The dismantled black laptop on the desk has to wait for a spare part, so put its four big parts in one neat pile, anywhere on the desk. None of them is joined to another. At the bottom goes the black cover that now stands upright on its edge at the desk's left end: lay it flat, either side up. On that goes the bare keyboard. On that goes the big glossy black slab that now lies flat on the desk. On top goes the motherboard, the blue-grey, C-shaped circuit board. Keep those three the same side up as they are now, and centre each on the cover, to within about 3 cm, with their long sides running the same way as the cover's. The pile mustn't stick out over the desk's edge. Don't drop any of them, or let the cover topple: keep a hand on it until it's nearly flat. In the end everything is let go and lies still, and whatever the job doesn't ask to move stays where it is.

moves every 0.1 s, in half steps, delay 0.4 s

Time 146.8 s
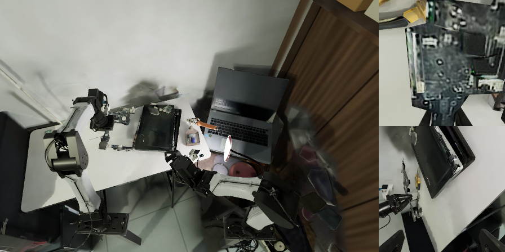C555 R482708348447552567533586460091 L404714394499598518600500505026

L576502526
L581506526499504502490
L581514526
L576524526493498500490
L576530523492498502490
L580528524492498502490
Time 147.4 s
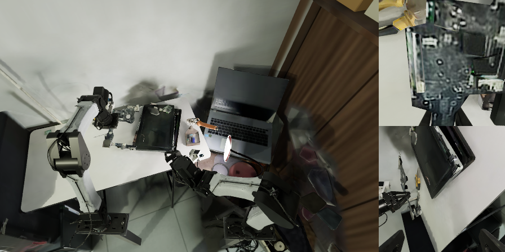C555 R482708348447552567533586460091 L415711398501598522600499499026

L583526523493500503490
L580524524493498503490
L580526521492498505490
L580528521492498505490
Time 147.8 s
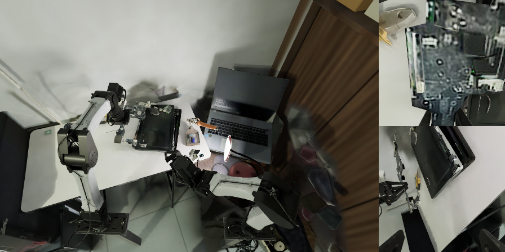C555 R482708348447552567533586460091 L426711401502598521600499497026

L576530519492498505490
L571540515492498505490
L561546513491498506490
L541546507491496506490
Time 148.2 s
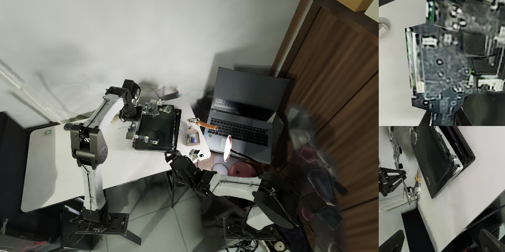C555 R482708348447552567533586460091 L442710407503597522600498494026

L522558503493496507490
L508564498493496507490
L503562499494496506490
L502564501496496507490
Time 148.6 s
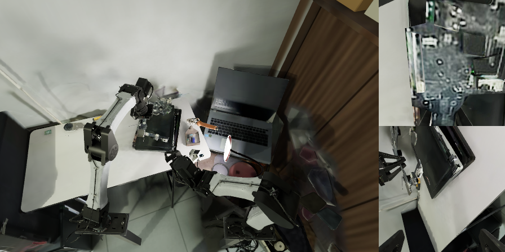C555 R482708348447552567533586460091 L451712410504598522600498492026

L502562504497496505490
L502560504497496505490
L505554503
L505554503
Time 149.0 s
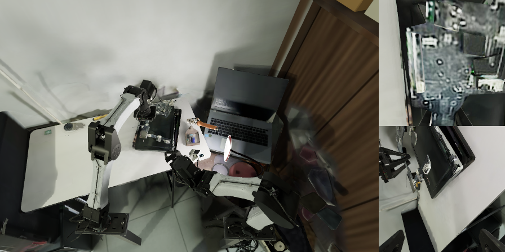C555 R482708348447552567533586460091 L452717409503598520600499492026

L503556502
L502554501497498505490
L502550501
L503548499
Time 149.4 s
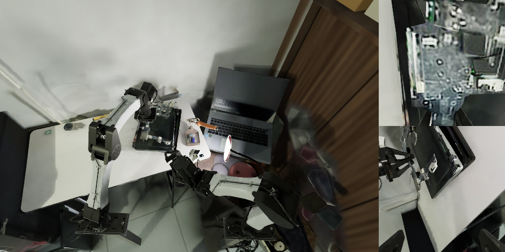C555 R482708348447552567533586460091 L452719409503598520600499493026

L503544499
L503542499497498505490
L503540499497498505490
L501538498497498505490
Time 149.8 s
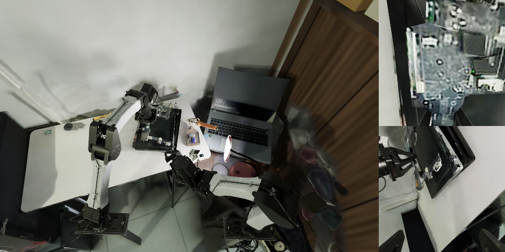C555 R482708348447552567533586460091 L452721410503598520600499493026

L502540497497498505490
L502538497495498504490
L502536497497498505490
L501534498497498505490
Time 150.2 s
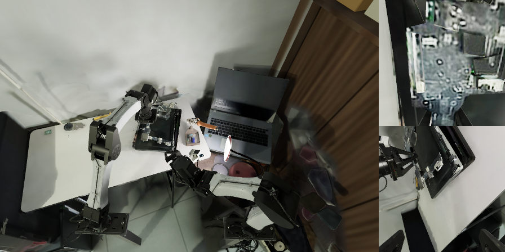C555 R482708348447552567533586460091 L452722410503598521600499493026

L501534498497498505490
L502534497497498505490
L502534497497498505490
L502534497497498505490
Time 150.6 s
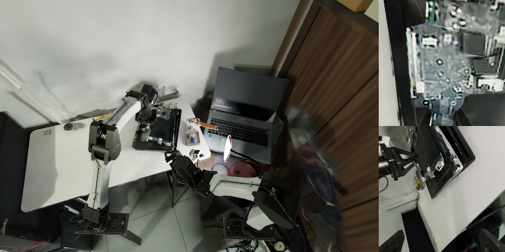C555 R482708348447552567533586460091 L452722410503598521600499493026

L502534497497498505490
L501534498497498505490
L502530497495498504490
L501524498
L501520498
L500516500
L500516500
L500514500
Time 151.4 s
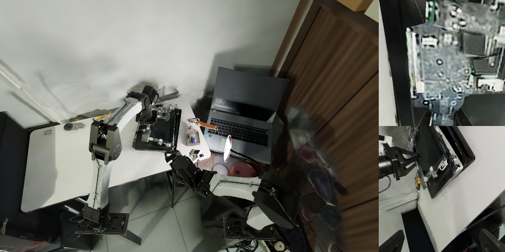C555 R482708348447552567533586460091 L452724409501598520600500493026

L502508501
L502508501
L502508501
L502508501
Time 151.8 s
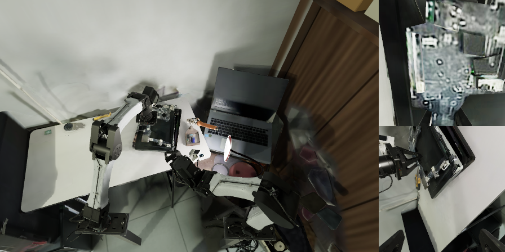C555 R482708348447552567533586460091 L452725409501598519600500493026

L502508501
L502510501
L502510501
L502512501
L502516501
L502514501500500500506
L502512501
L502510501499500502514
L502510501499500502514
L500498500499500502523
L498484499499500502514
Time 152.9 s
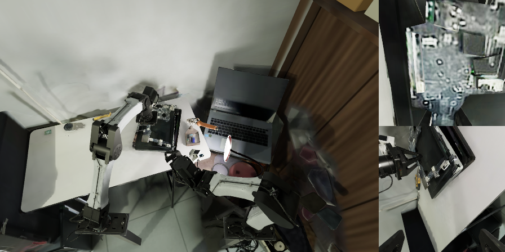C555 R482708348447552567533586460091 L452725409501598519600500493026

L496452495499498502511
L493426488
L483408467493500503506
L472404444491500503500
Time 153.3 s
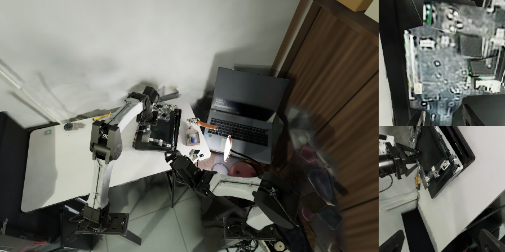C555 R482708348447552567533586460091 L453724411501598521600500493054

L449428421488500504506
L433432416493500503500
L422434418
L438450448
